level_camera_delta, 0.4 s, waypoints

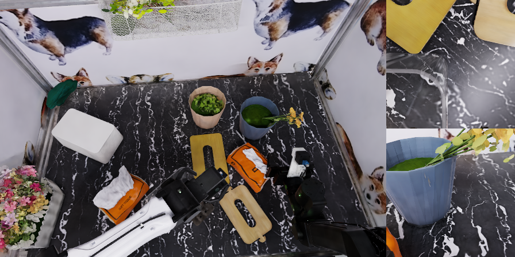R 289 750 288, -5 25 97, 100 4 4, 93. L 0 728 136, 12 98 18, 68 5 -73, 49. Camera 843, -1 88 47, 100 2 0

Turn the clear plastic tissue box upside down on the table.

R500500500 L494532500497499504501
